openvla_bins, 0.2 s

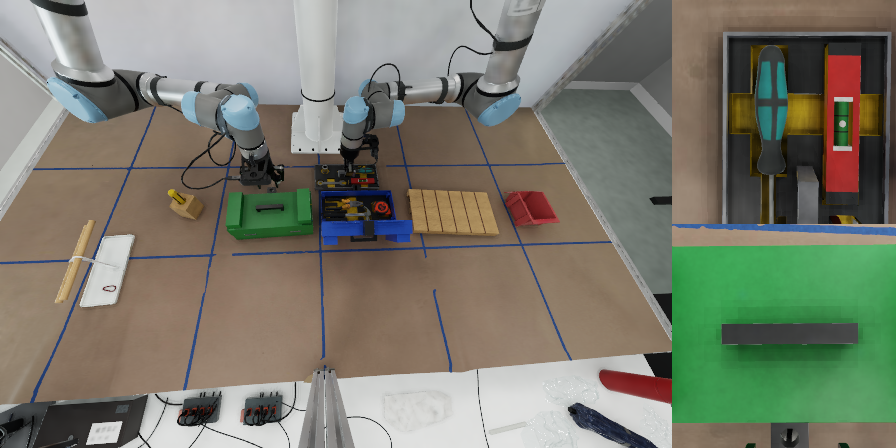R -243 -139 802, -5 42 91, -99 6 -8, 59. L 46 -222 945, -5 42 91, 6 91 -41, 31. Camera 807, 5 -42 -91

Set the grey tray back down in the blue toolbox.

96 128 117 128 127 127 168 128 128 128 128 128 128 90
